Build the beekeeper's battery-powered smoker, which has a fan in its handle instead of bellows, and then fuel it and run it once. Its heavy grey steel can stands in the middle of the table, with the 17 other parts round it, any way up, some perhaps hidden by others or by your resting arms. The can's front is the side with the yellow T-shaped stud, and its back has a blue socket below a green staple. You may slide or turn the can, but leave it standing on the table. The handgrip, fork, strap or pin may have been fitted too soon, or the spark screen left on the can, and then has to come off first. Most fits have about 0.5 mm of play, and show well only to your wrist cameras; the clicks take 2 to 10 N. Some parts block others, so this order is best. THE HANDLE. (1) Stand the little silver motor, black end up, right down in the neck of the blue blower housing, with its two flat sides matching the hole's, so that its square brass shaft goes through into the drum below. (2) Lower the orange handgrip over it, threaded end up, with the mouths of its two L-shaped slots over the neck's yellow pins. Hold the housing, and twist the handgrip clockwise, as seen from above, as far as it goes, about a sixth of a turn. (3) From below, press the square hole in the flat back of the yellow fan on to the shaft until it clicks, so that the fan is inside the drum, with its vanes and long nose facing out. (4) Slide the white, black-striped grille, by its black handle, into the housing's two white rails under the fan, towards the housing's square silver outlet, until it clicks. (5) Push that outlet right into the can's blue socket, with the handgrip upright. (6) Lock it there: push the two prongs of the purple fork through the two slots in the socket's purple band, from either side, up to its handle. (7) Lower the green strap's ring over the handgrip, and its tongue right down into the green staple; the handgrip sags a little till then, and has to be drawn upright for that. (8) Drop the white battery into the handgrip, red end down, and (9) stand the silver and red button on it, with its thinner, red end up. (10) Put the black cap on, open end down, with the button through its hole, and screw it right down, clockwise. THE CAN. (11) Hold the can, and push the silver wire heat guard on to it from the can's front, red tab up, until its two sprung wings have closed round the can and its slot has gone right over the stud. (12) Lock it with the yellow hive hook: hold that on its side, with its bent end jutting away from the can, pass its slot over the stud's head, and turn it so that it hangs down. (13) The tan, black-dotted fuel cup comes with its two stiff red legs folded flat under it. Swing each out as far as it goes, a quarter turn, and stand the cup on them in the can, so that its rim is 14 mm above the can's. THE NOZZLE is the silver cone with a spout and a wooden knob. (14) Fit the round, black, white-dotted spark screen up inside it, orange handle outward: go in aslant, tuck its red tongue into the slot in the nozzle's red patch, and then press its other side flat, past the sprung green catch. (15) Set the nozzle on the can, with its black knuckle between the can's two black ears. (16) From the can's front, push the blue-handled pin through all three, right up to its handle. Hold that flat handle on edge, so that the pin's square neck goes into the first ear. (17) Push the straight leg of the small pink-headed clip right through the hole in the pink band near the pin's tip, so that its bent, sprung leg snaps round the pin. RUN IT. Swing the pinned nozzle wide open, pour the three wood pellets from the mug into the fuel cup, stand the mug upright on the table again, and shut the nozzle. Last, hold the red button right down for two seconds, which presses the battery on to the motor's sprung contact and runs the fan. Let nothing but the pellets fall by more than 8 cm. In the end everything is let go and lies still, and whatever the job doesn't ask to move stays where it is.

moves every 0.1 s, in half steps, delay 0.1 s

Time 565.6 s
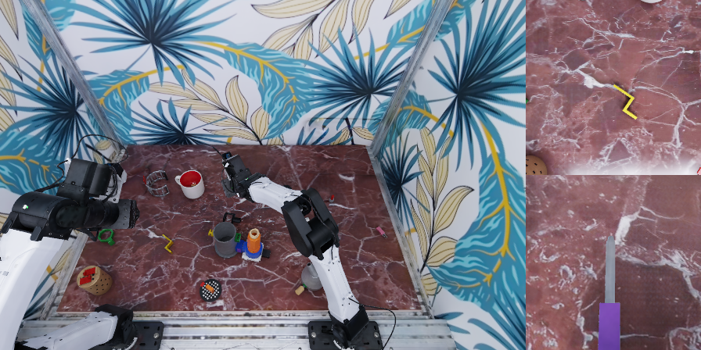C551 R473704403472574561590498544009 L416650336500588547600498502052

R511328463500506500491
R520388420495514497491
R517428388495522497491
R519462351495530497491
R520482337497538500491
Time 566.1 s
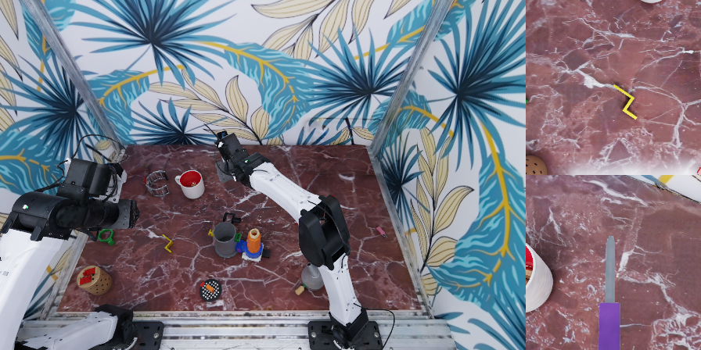C551 R472674395473572564591499540009 L416650336500588547600498502052

R527490336501546502491
R532488343504552505491
R536486347507554505491
R541488351508556507491
R547490351508558504491
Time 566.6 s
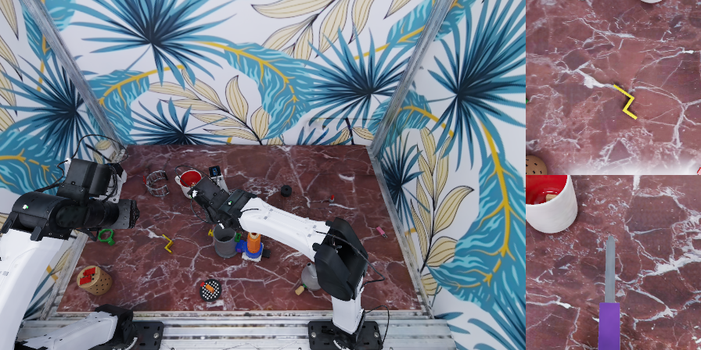C551 R470676360486575565597498524009 L416650336500588547600498502052

R551494353510558502491
R556496359508558501491
R558494365510556500491
R553502385510554500491
R552516399512548496491
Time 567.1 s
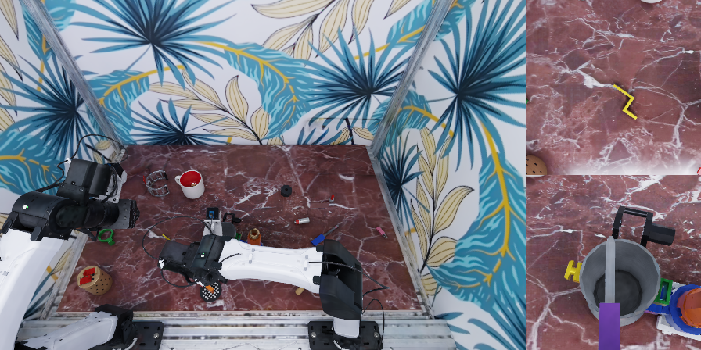C551 R471677328500576565600501499010 L416650336500588547600498502052

R553546429512540493491
R549564453512532493491
R542586482513524494491
R537606498512516493491
R525610505512508496491
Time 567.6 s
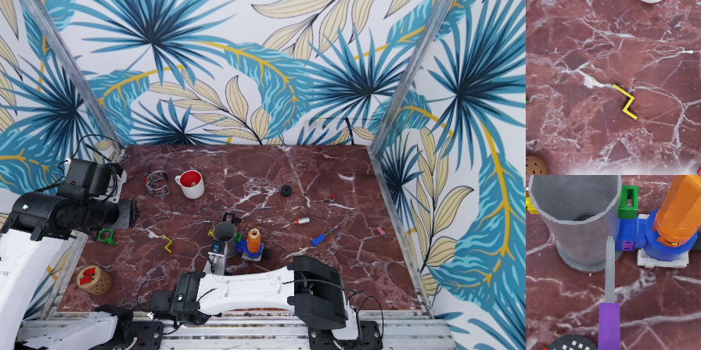C551 R474687314512576564598500481010 L416650336500588547600498502052

R513604507512504498491
R508586509511502501491
R507574512513502503491
R511552517511502501491
R515538521512500498491
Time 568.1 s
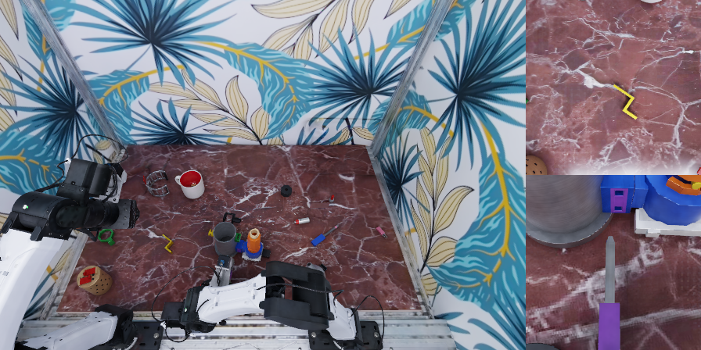C551 R476710314515575564598499478010 L416650336500588547600498502052

R517516527512500498491
R524506532511500494491
R528498531511500491491
R527494527511498488491
R528492519511498488491
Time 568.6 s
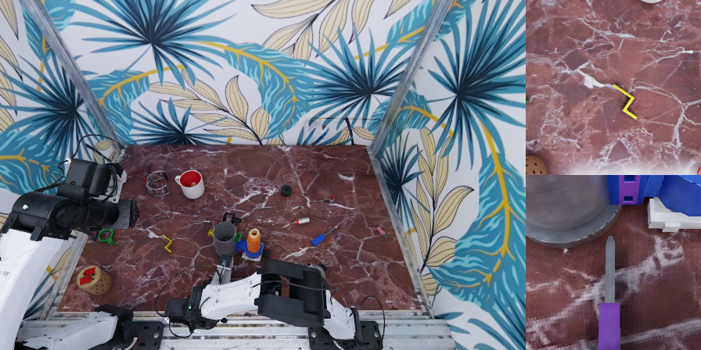C551 R475715316513576564597503477010 L416650336500588547600498502052

R528492516511498488491
R530492515511498488491
R531492513511500488491
R531490513511500488491
R531488513511500488491
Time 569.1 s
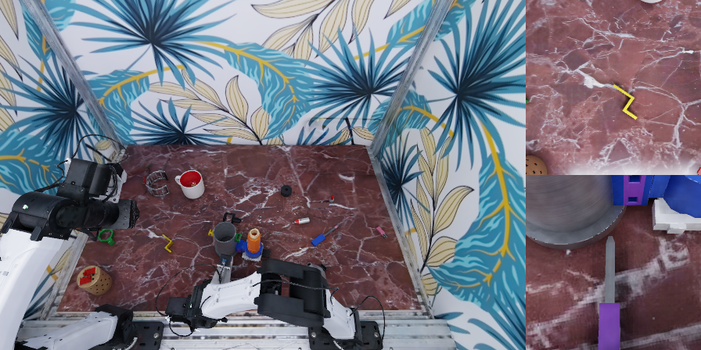C551 R474715317512576564597503478010 L416650336500588547600498502052

R531490513511500488491
R531490513511500488491
R531488513511500488491
R531488513511500488491
R531488513511500488491
R531488513511500488491
R531488513511500488491
R527488511510500490491
R518488509507500492491
R509488505
R504490502
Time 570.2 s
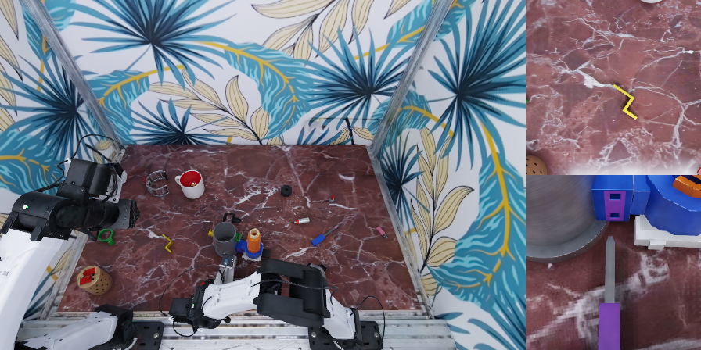C551 R478715318516572567598499478010 L416650336500588547600498502052

R501492502
R500494500
R500494500
R500494500
R500494500
R500494500
R500494500
R499494498
R499494498
R499496498
hold
